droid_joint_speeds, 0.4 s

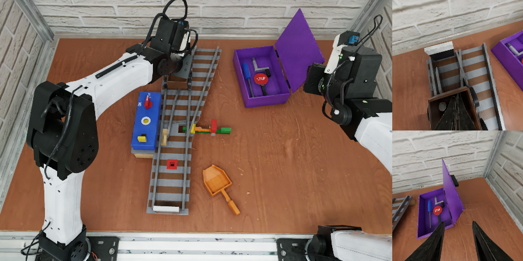R joints 2 79 54 -6 8 10, 427 -316 193, 84 -12 -52, -18 -98 -6, 49. L joints -27 126 103 -24 -7 -6, 530 55 104, 64 -20 -74, -31 -95 -1, 0. Camera -6 6 716, 44 0 -90, 1 -100 0

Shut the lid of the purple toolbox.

[0.00, 0.00, 0.00, 0.00, 0.00, 0.00, 0.47, 0.04, 0.18, 0.25, 0.00, 0.03, 0.04, 1.00]
